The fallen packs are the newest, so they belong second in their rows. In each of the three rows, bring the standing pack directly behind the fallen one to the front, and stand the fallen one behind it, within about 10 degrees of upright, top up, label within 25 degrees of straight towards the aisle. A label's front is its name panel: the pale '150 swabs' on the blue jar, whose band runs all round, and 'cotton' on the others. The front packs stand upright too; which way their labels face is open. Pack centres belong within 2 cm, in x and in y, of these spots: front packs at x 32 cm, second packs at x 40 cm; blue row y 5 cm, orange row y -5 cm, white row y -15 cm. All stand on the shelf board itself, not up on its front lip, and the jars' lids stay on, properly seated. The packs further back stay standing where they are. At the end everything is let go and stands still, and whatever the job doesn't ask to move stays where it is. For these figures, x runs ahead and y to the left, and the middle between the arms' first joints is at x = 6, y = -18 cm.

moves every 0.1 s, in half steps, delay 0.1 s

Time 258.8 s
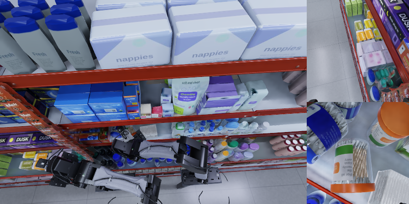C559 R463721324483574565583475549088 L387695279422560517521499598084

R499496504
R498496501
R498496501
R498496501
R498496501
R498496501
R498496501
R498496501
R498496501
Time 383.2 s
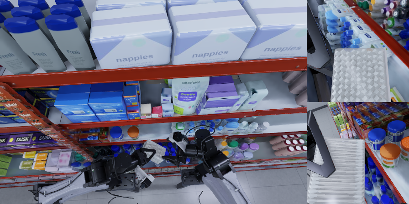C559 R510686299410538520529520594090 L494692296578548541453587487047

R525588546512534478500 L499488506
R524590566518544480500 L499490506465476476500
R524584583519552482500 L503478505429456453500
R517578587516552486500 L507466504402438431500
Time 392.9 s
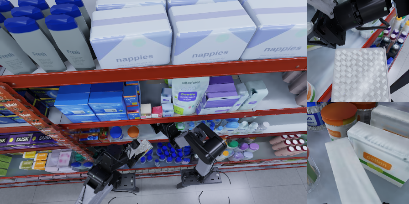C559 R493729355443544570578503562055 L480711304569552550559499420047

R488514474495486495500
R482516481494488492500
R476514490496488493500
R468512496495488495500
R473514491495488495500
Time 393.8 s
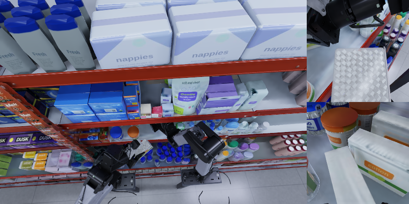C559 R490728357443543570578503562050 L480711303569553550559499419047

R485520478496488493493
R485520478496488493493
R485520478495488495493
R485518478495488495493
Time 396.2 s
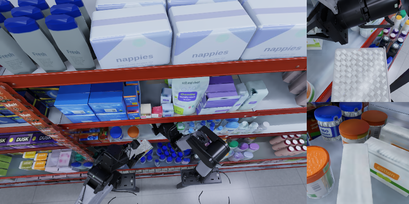C559 R490722351436533570574502567022 L480711303569553550559499420047

R508404485537502534500
R509424488528502528500
R509440490521502522500
R508450494516502519500
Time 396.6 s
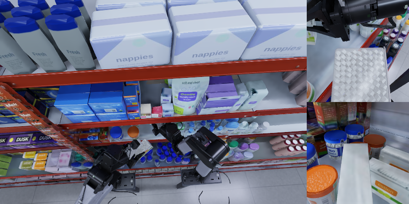C559 R490714349433517572573501568022 L480711303569553550559499420047

R507460496513502516500
R507466496511502513500
R507468496509502513500
R507472496509502513500
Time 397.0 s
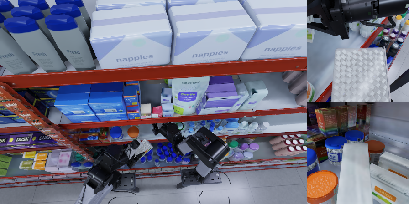C559 R490712349433514573573501568022 L480711303569553550559499420047

R508472494507502512500
R508472494507502512500
R508474494507502512500
R508474494507502512500
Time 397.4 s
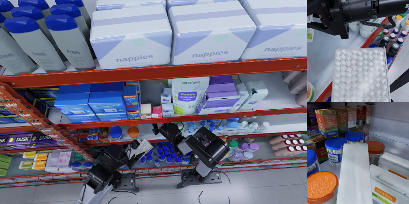C559 R490712349433514573573501568022 L480711303569553550559499420047

R508474494507502512500
R508474494507502512500
R508474494508502510500
R507474498508502510500
R504474499508502510500
R504476501506502508500
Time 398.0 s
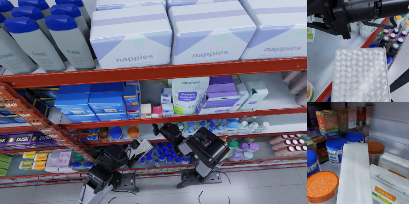C559 R491712348433513573573501568022 L480711303569553550559499420047

R504480501506502508500
R504482501505502505500
R504480501505502505500
R504482499505502505500
R504482499505502505500
R504482501505502505500
R502482499505502505500
R502482499505502505500
R502482499505502505500
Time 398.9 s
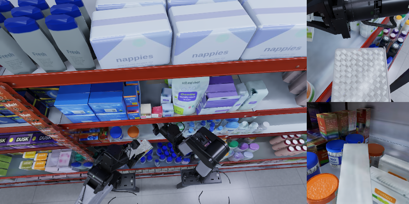C559 R491711348432512573573501568022 L480711303569553550559499420047

R504482501505502505500
R506482501505502505500
R506482501505502505500
R527480482506514508500
R551474463510526509500
R551470463510526509500
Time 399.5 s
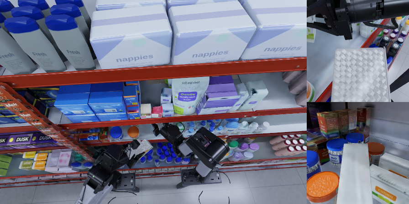C559 R493714344434514574575501566022 L480711303569553550559499420047

R546466466513524505500
R540474467513520499500
R532498463506510485500
R527514468503504474500
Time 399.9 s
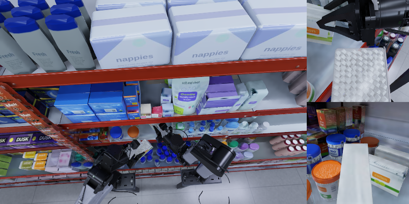C559 R497712336438512577578499563022 L480711303569553550559499420047

R524524477500500467500
R522544477496498460500
R523552475493496457500
R523550473493494457500
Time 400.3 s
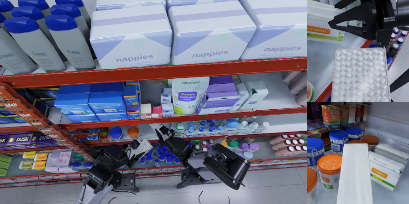C559 R499712332438517576576490564022 L480711303569553550559499420047

R524542469493492461500
R525540465493488463500
R524540463492488467500
R522536462491486469500
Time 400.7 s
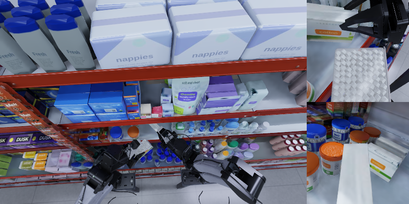C559 R502712328438523575573482566022 L480711303569553550559499420047

R522534462489486472500
R522528462488486476500
R525518465488490482500
R525508467487492486500
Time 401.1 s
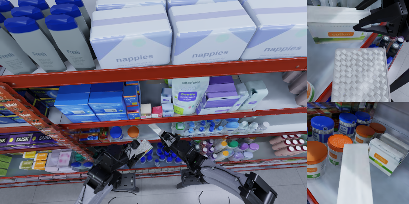C559 R505712323435528570568480571022 L480711303569553550559499420047

R529494474486496490500
R532482479487500495500
R537466485485506500500 L514494526508498500500
R541460486483510504500 L530488553519496499500
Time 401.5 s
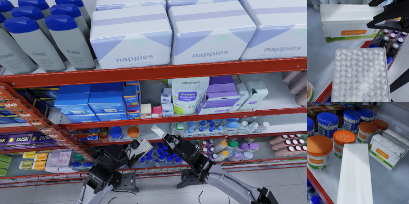C559 R508710320434530569567481572022 L480711304569552550559499420047

R534472488483508502500 L529490555519496499500
R542468490483514504500 L534504560515496500500
R551466488480518505500 L538514559512498501500
R566448486479526509500 L549524560511502505500
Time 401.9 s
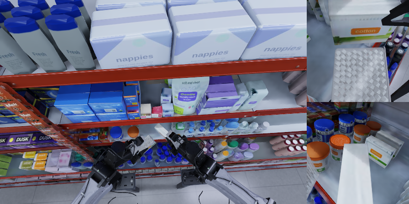C559 R514703318437532570571488569022 L485711310569550552558504419047

R576438486481532512500 L552526561513502505500
R575434488484532513500 L551520559515502504500
R572438492486532513500 L548512556518504503500
R564444494491528512500 L541506550518504501500
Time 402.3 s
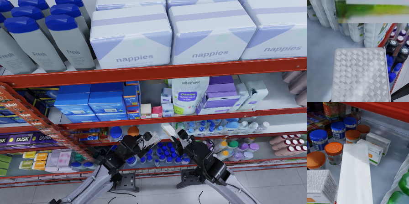C559 R521691316442531576579498561022 L493717317568554549555506417047

R547462495494520507500 L538506551519506499500
R534480496497514503500 L541508556519508497500
R523492498498510501500 L534504560523510491500
R519490497500508502500 L525498562524510488500
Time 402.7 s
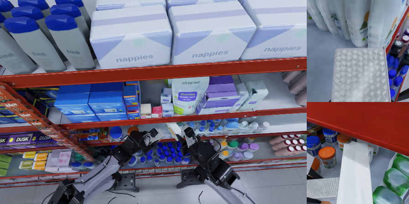C559 R525688316446532578583502556022 L498723324567556549553510416047

R517486496501508502500 L513494561523510483500
R517484498501508502500 L506500555519510482500
R517484498502508500500 L500516541507512487500
R517484498502506500500 L496528530500512494500
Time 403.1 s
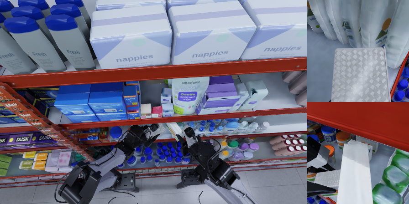C559 R525688316447532578583502556022 L499724333570549551554511416047

R517482498504506501500 L497538514487514503500
R515482498504506501500 L499538504480516507500
R513482497 L500532500477514509500
R515482498503504503500 L496536499472512513500
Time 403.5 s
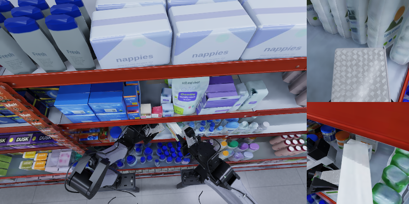C559 R526688316447532578583502555022 L498729337571553546551506414047

R515482498503506503500 L491546494469512517500
R513482497 L489544493471510515500
R512482495 L490542491476508514500
R512482495 L492542490478508513500
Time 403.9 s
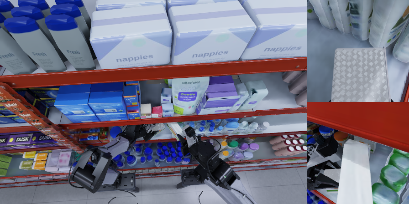C559 R526688317448532579584502554022 L498731339569561539549501413047

R512482495 L492536492481508512500
R510482494 L495532495485506511500
R512482495 L497530497487506509500
R512482495 L497528495490504508500
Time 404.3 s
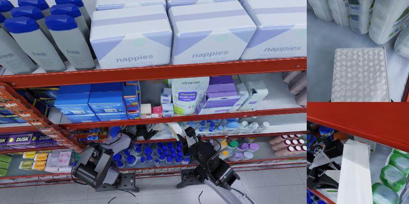C559 R526688317448532579584502554022 L498733340567566535547499412047

R512482495 L496526493490504506500
R510482494 L494522490492504506500
R512482495 L492522490492504506500
R512482495 L494520490493504504500
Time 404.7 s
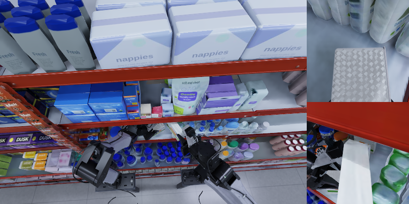C559 R526688317448532579584502554022 L498734340566566534547499412047

R512482495 L494520492493502504500
R512482495 L494520492493502504500
R512482495 L494520492493504504500
R509482496 L494520492493502504500
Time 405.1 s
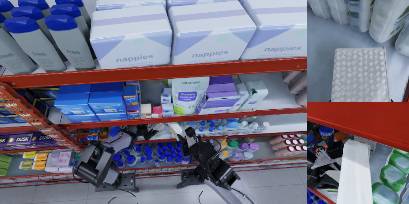C559 R526687316448532579584502554022 L498734340566567534547499412047

R507486498 L494520492493504504500
R504496499 L494520492493502504500
L496520493493502504500
L496520493493502504500
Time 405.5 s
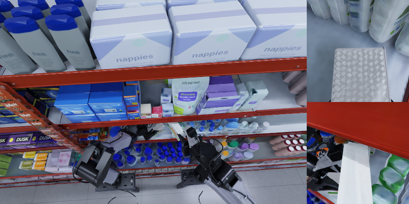C559 R527686316448531580584502554022 L498734340566567534547499412047

L494520492493502504500
L494520492493502504500
L494520492493502504500
L494520492493502504500
L494518492493502504500
L494520492493502504500
L496518493493502504500
L495516495495502503500
L495514495495502503500
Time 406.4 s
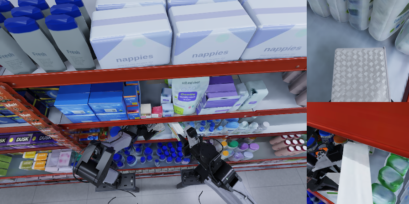C559 R527686316448531580584502554022 L498735339566567533547498412047

L497512495495502503500
L497512495495502503500
L497512495495502503500
L495512495495502503500
L495514495495502503500
L497512495
L497510495
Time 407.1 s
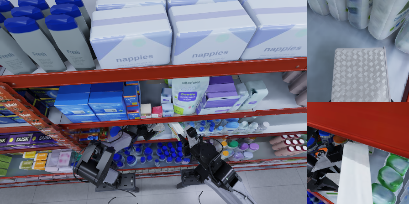C559 R527686316448531580584502554022 L498735339566568533546498411047

L497508495
L497508497
L497508497496502501517
L497508497498502501517
L497508495496502501510
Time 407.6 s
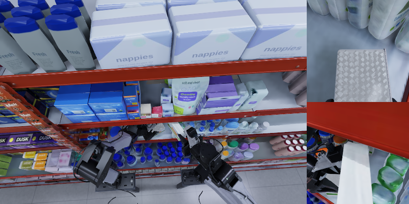C559 R527686316448531580584502554022 L498735340566568533546498411062

L496512493
L496512493
L496512493
L503488497505504489500
L508464502515504475500
L508448502521504466500
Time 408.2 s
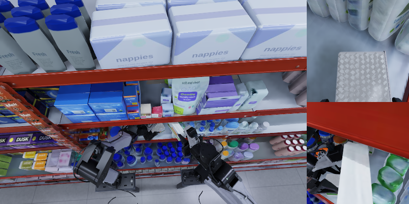C559 R527686316448531580584502554022 L498734340567566533546498411063

L505440497525504461500
L498442491524502465500
L495448486521500468500
L495462486514500477500
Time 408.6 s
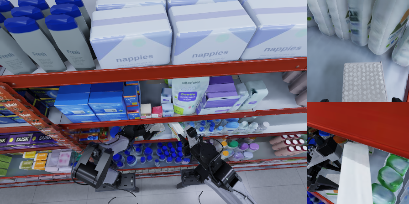C559 R527686316448531580584502554022 L498728340576552539545501411063

L499474489508500484500
L517474475498488477500
L530476454489474470500
L535478443482462466500
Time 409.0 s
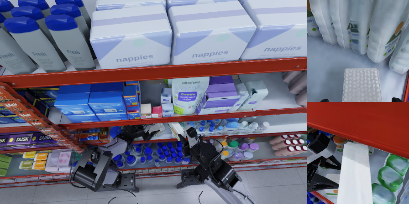C559 R527686316448531580584502554022 L501726337579546541547498412063

L530474454480454466500
L510478478476442471500
L495486486475436475500
L484500492475436483500
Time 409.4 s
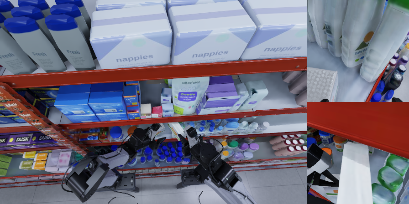C559 R527686316448531580584502554022 L509724327577541549559483421063

L473514491473436493500
L462528496472436503495
L455534499474436512495
L451526506483436518500
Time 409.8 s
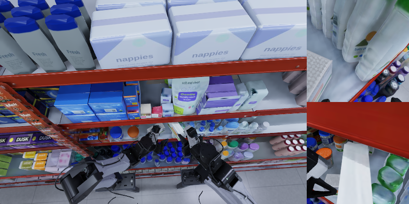C559 R527686316448531580584502554022 L509726323564549560575475439058

L449516507490436524500
L442512508495438528500
L434512508500438533500
L428512506505436536500
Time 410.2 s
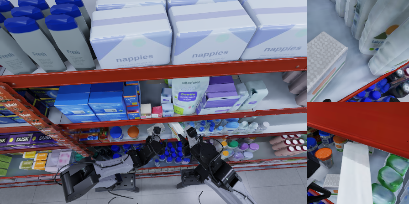C559 R527686316448531580584502554022 L507726323544556570589481459058

L427514502511436538500
L436508500519436532500
L442500502529436524500
L454500501529448516500
